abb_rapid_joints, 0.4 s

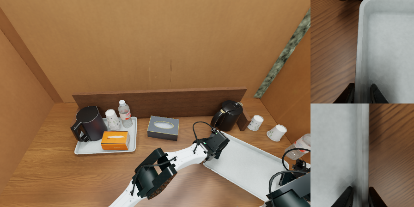R joints -69 92 57 -43 -10 -31, 136 -533 78, 23 -13 -96, -61 -79 -4, 13. L joints -60 141 112 -22 -14 -21, 341 -269 67, 52 -42 -74, -58 -81 5, 14. Camera -43 31 820, 69 0 -73, -2 -100 -2
T_ROB_R: MoveAbsJ [-68.7,92.4,56.9,-42.9,-9.8,-30.8], vmax, fine, tool0;
T_ROB_R: g_MoveTo 13.4;
T_ROB_L: MoveAbsJ [-60.4,140.6,112.2,-22.3,-14.1,-21.0], vmax, fine, tool0;
T_ROB_L: g_MoveTo 14.5;

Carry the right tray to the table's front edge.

T_ROB_R: MoveAbsJ [-73.5,85.1,55.0,-46.6,-13.5,-43.4], vmax, fine, tool0;
T_ROB_R: g_MoveTo 0.0;
T_ROB_L: MoveAbsJ [-66.6,125.8,93.9,-19.8,-25.4,-29.3], vmax, fine, tool0;
T_ROB_L: g_MoveTo 0.0;
